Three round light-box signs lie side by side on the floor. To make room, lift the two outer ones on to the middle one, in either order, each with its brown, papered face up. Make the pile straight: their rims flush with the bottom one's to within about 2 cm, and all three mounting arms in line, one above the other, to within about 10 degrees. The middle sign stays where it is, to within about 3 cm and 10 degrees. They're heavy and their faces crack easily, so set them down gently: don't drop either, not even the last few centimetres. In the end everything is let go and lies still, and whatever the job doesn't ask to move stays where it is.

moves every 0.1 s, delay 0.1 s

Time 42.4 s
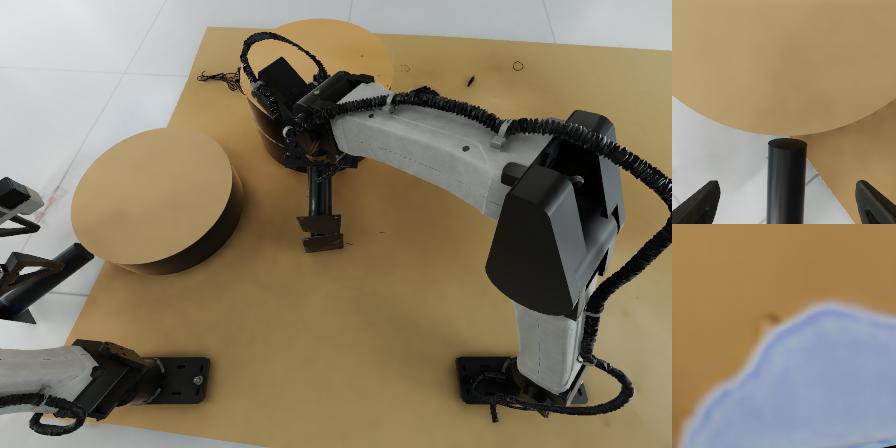C565 R491621340499586552600502498080 L377618293532590529569499428093

R516503481492499491500
R515489478492499491500
R515475475492499491500
R512457474494499493500
R508441477497500497500
R521440472
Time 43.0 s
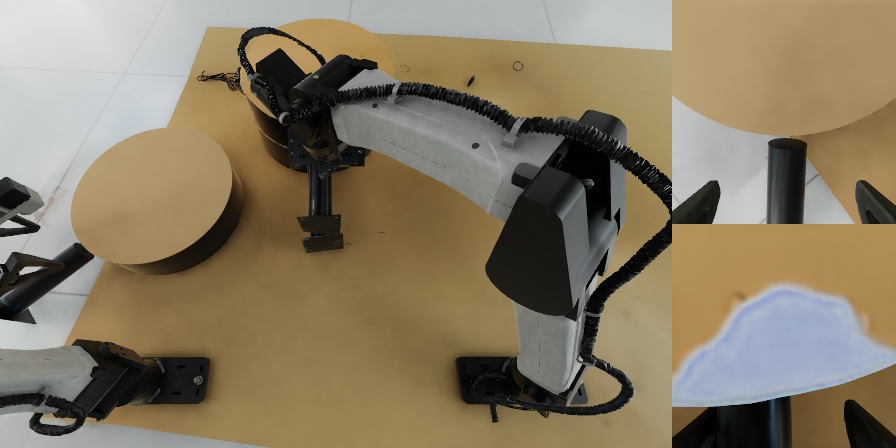C565 R494616337505588547600496498080 L377618293532590529569499428093

R535443466499499498500
R548453464
R551458466501499500500
R551465472
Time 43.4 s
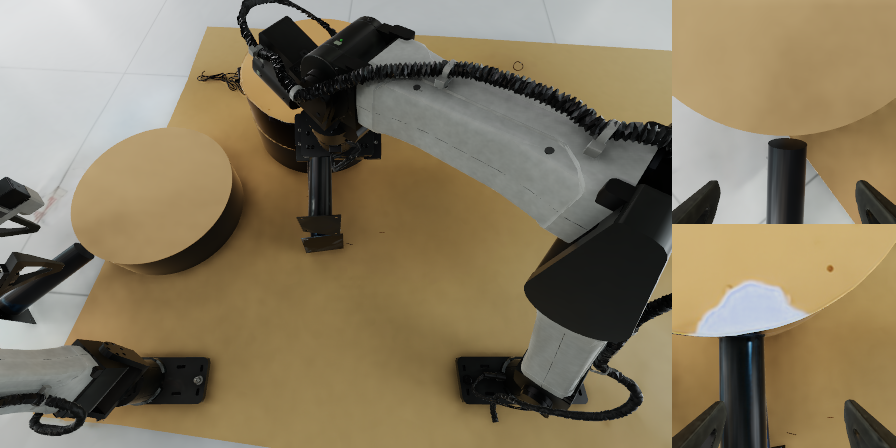C565 R501604331505588547600496497080 L377618293532590529569499428093

R550471475501499500500
R545473478502498501500
R542473477503497502500
R541472478503496503500
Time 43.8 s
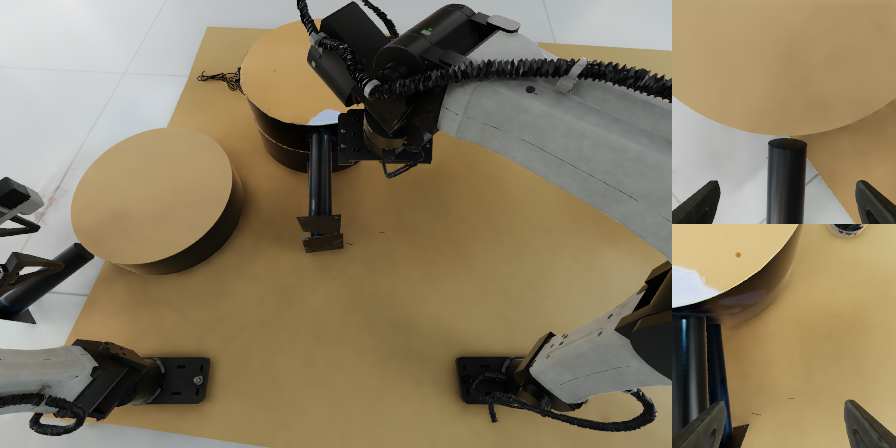C565 R517598325508588547600494495080 L377618293532590529569499428093

R539472479504496504500
R535474480503496504500
R523480483502495504500
R517483484501495504500
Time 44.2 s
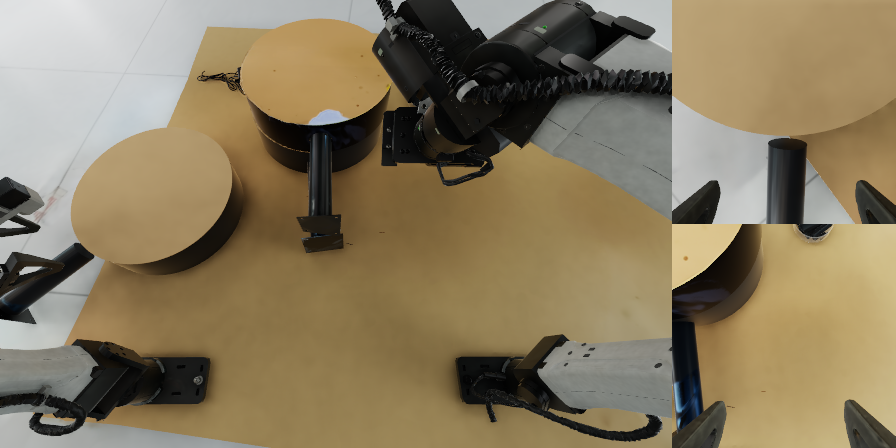C565 R531592321508586550600495493080 L377618293532590529569499428093

R515487484500495503500
R515487484500495503500
R514485484501495504500
R511486484501495504500
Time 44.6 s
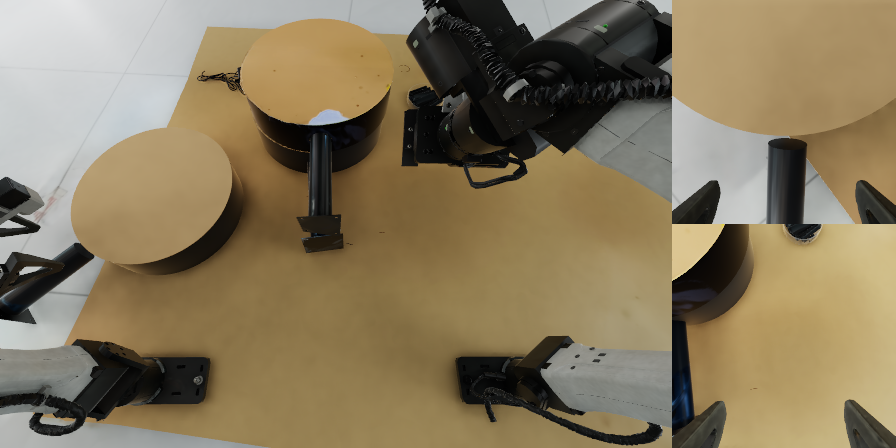C565 R536591319507586551600496493080 L377618293532590529569499428093

R507488485500495503500
R505490486500495503500
R506491486500495503500
R508490485500496503500
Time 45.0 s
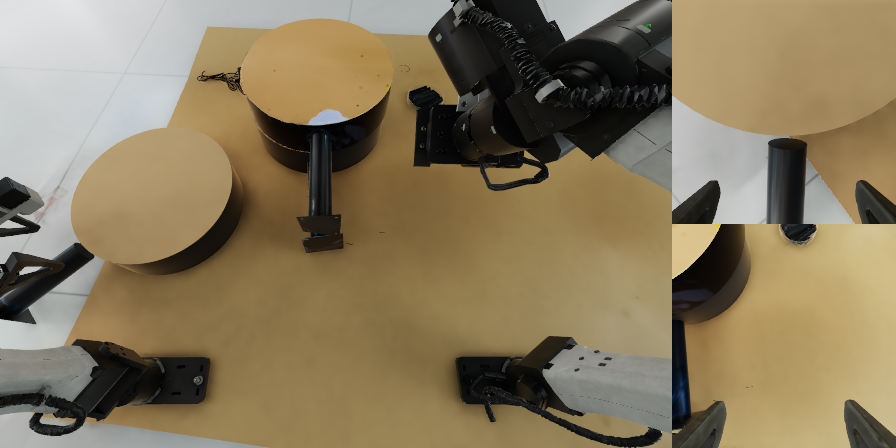C565 R539589318506586551600497494080 L377618293532590529569499428093

R508488486501496503500
R506488487501496503500
R504491487500496503500
R501492487499496503500
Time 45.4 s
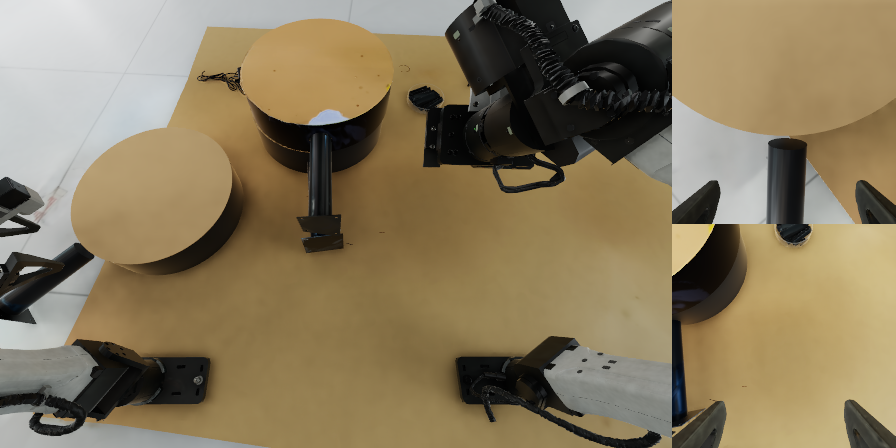C565 R541588317506585552600497493080 L377618293532590529569499428093

R500493488499496503500
R500493488499496503500
R500493488499496502500
R500493488500496502500
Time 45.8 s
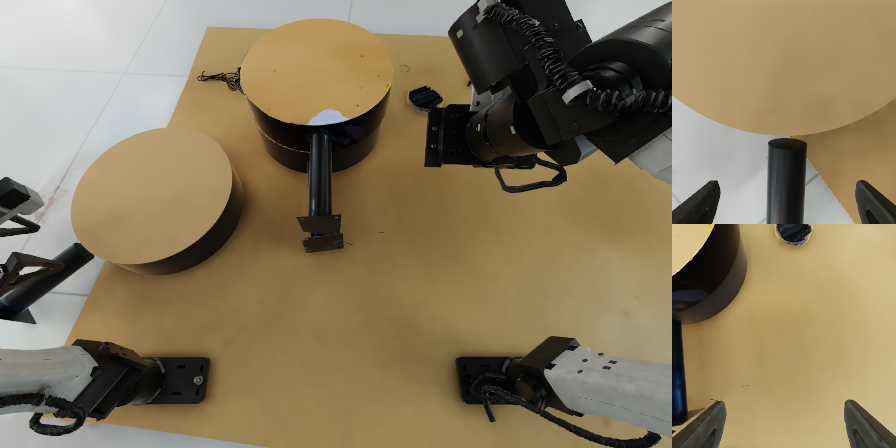C565 R541588317505585552600498494080 L377618293532590529569499428093

R501494489500496502500
R501496491499497501500
R500500495
R500503498
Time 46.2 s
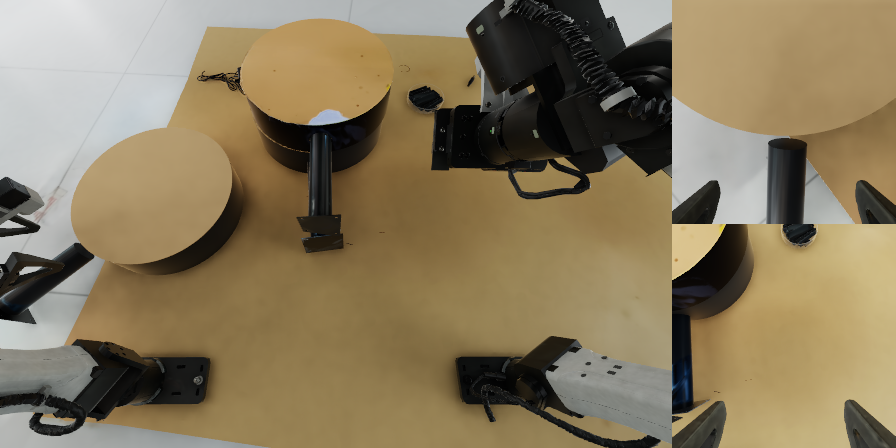C565 R542586315502585553600500497080 L377618293532590529569499428093

hold
hold
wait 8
L501506500
L501511500500501500500
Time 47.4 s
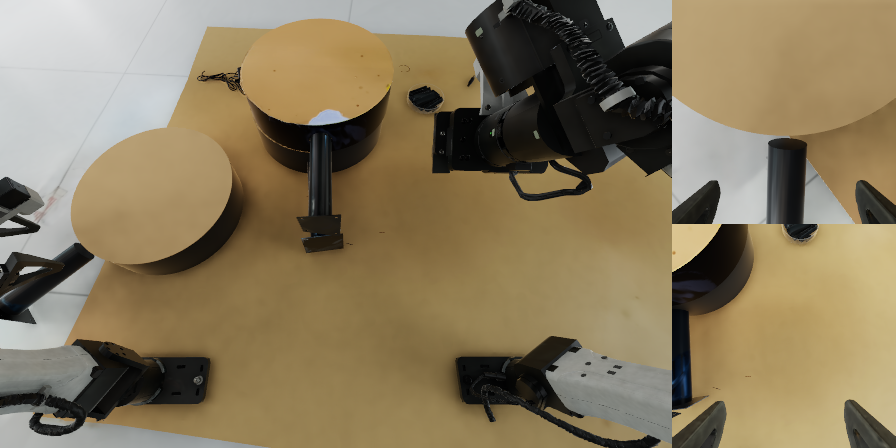C565 R542586314502586552600500498080 L377618293532590529569499428093

L502524500500503500493
L502533501500503500493
L502538502500504500489
L500538504500504500493
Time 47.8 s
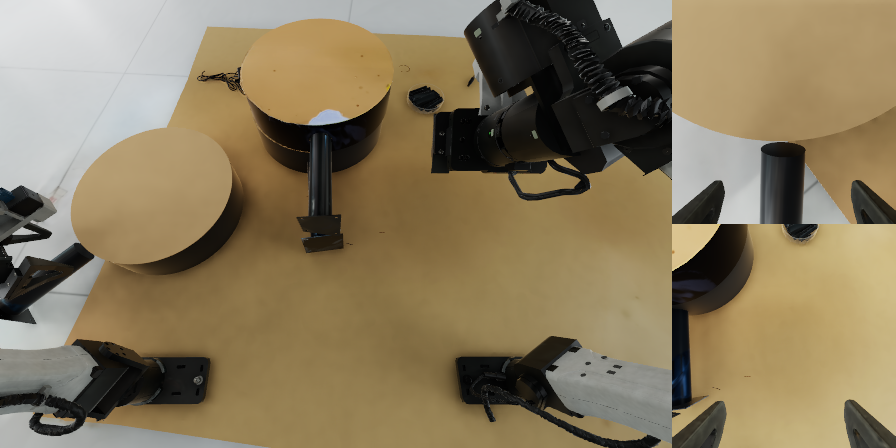C565 R542586314502586551600499498080 L378624292532590529569499428086

L499534505500503500500
L499530505500503501494
L500525504500503501494
L501523503
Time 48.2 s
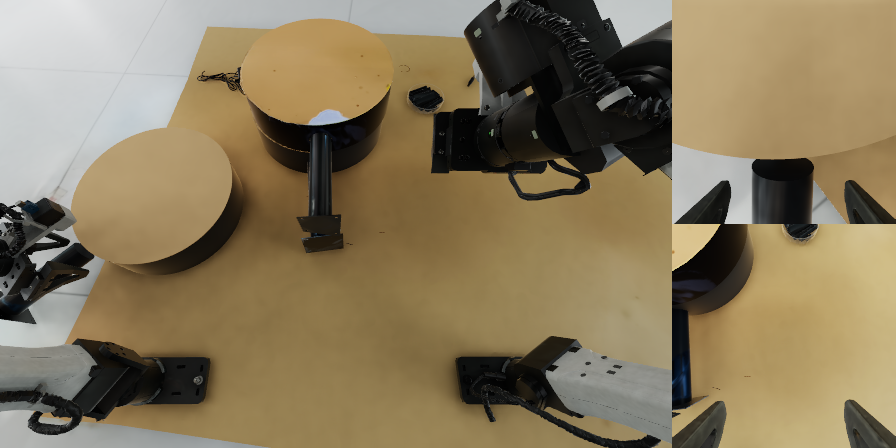C565 R542586314502586551600499498080 L378632292532590529568500427077

L502521502
L502518502
L503517501498502498495
L503517501498501498495
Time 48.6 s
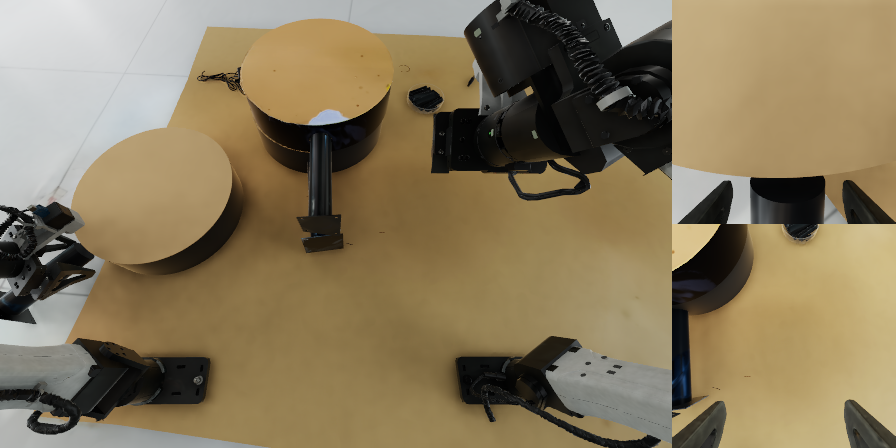C565 R542586314502586551600499498080 L378636293531590530568502426075

L505519500498501497500
L505519500498501497500
L505516500498501498493
L505512500498501498493
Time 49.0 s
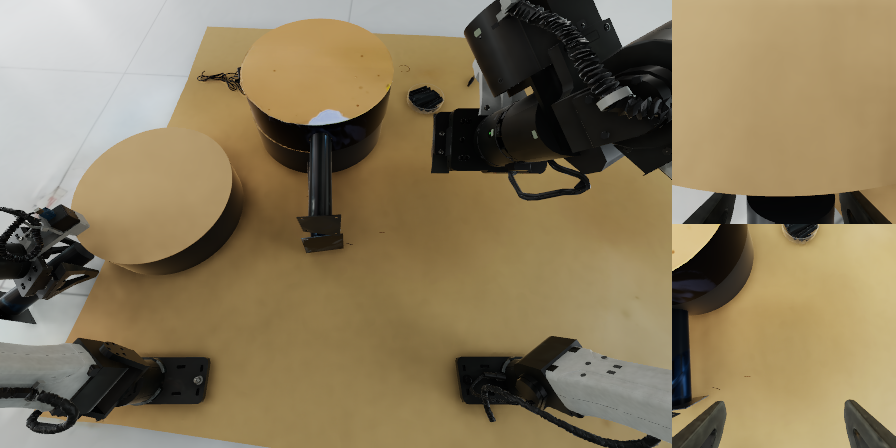C565 R542586314502586551600499498080 L378638293531590530568502426071

L505510499498501498500
L504509499498501497500
L504509499498501497500
L505508499498501497500
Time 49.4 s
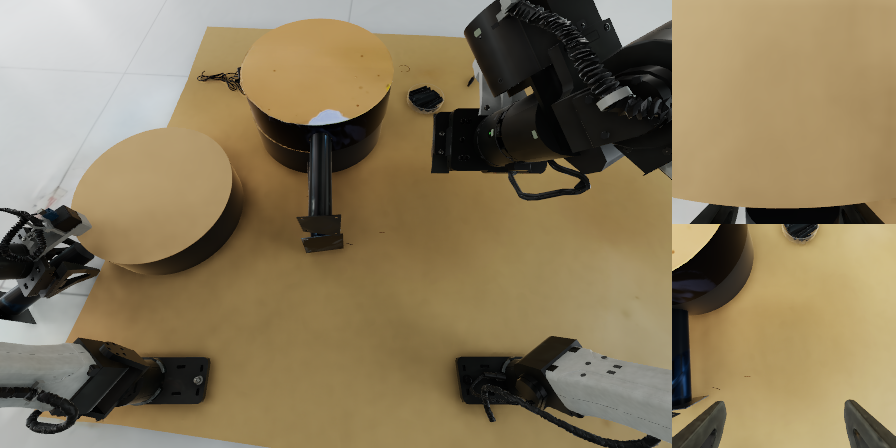C565 R542586314502586551600499498080 L378639294530590530567502426065

L504507499498501498492
L503504499499501499492
L502502499499501499495
L501502499
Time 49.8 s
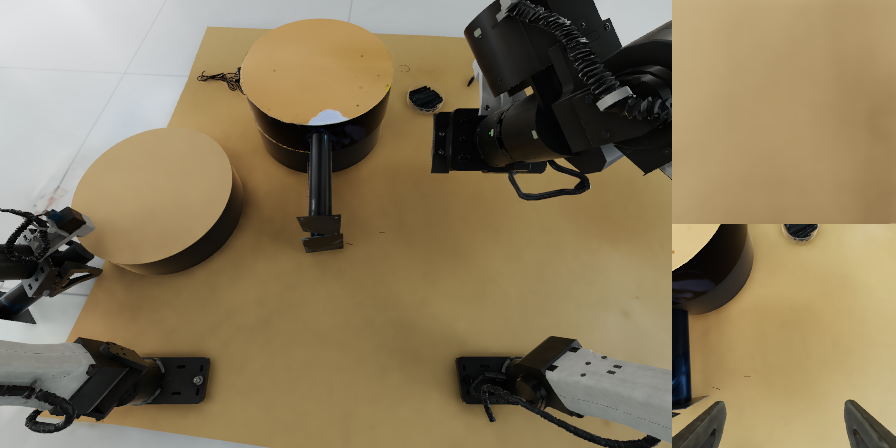C565 R542586314502586551600499498080 L378641293532590529567500426058

L501502500
L501502500
L501502500499500499460
L501502500499500499460
L500502500500500500463
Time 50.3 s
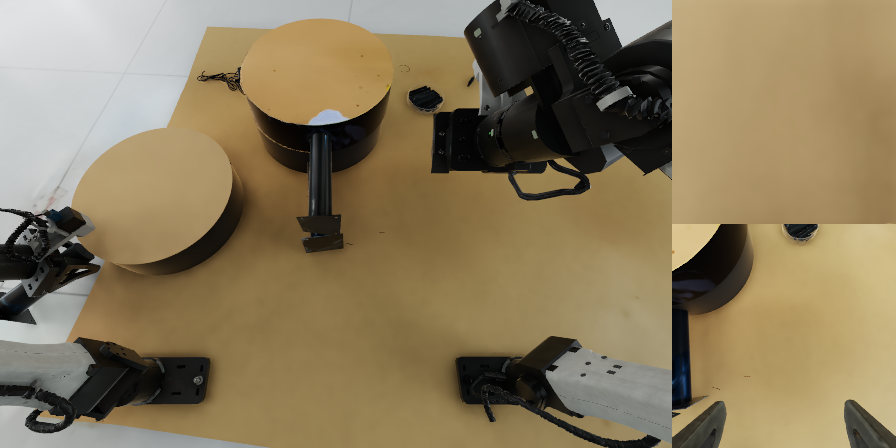C565 R542586314502586551600499498080 L379641293532590529567500426038

L501502500500500500463
L501502500500500500462
L501502500
L501502500
L501502500
L501502500
L501502500
L501502500
L501502500
L501502500
L503498502502499497490
L505493505505498495490
L508484509510497491490
L512475514514495486490
L516464520520493482490
L519452525526491477490
L521435528529488474490
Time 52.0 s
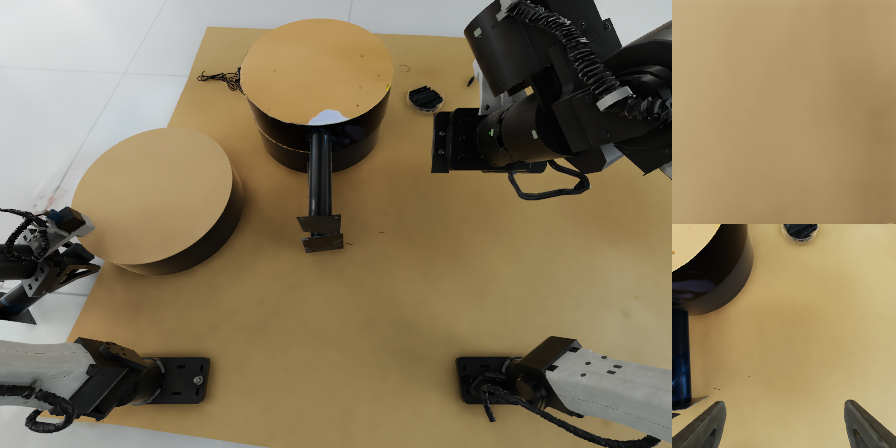C565 R542586314502586552600499497080 L378641293532590529567499426039

L523435530529489474490
L525436533529491475490
L525437536530492477490
L524437536530493477490
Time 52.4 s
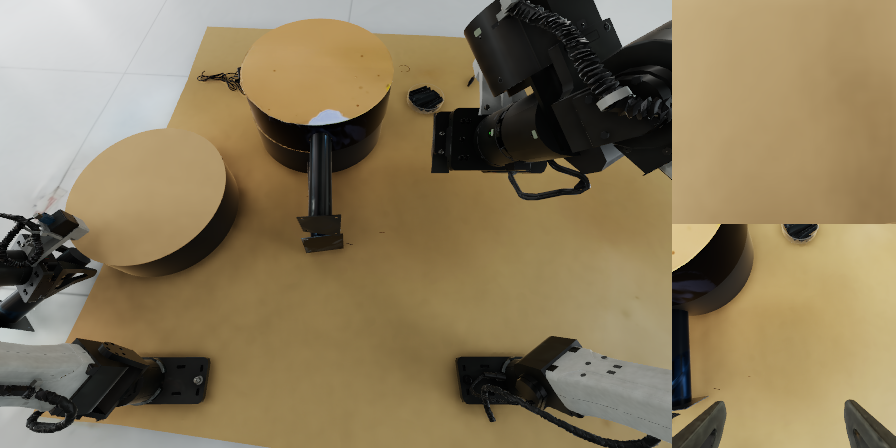C565 R542586314502586552600499497080 L378640291533590529570497429039

L524437536530493478490
L524437536530493478490
L524440536531493478490
L528426540535491476490
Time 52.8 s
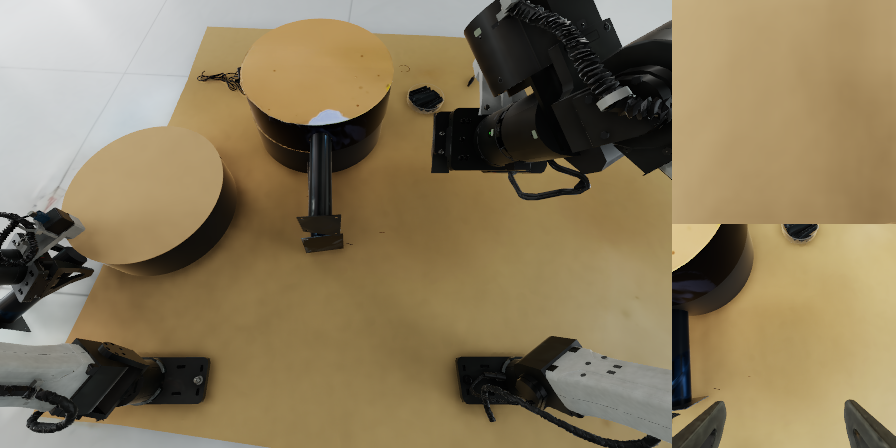C565 R542586314502586552600499497080 L377638291534589529571497430039

L531433540534492475490
L532443539532494475490
L532435536528493477490
L529423533524492479490
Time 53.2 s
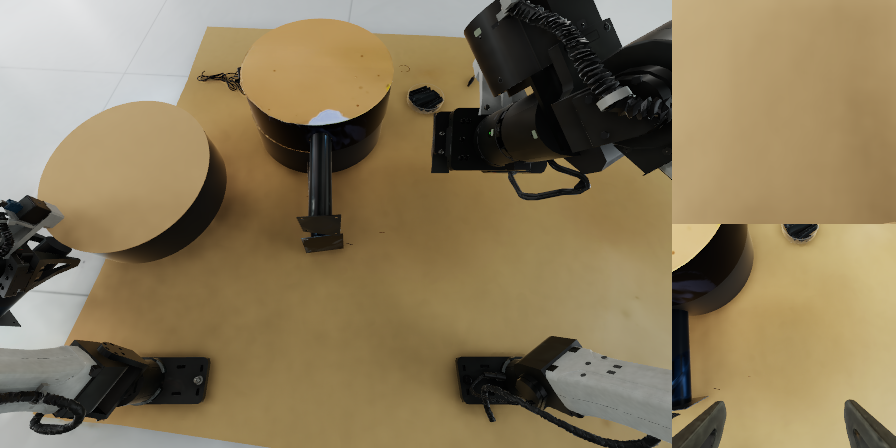C565 R542586314502586552600499497080 L377629293534586538573501432039

L526428532523493482490
L525440534525494482490
L527445533524495481490
L528441531522496481490
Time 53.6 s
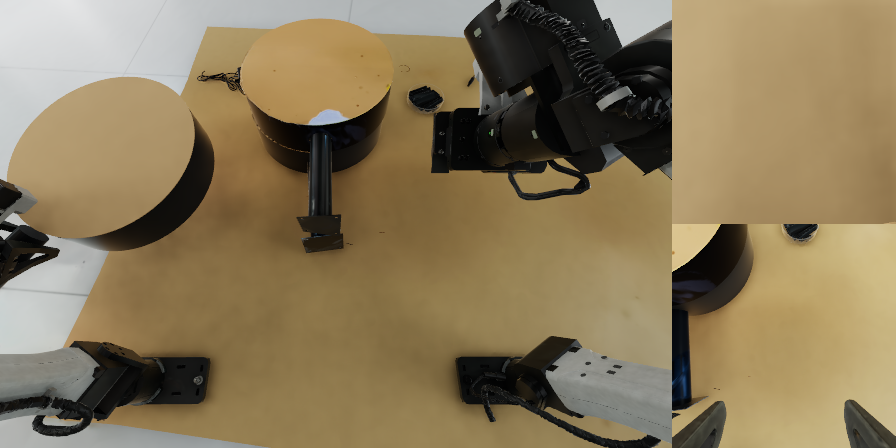C565 R542586314502586552600499497080 L378618293531586540578501437039

L524437533522496484490
L521436536525496487490
L522447536526497486490
L523459535525499485490
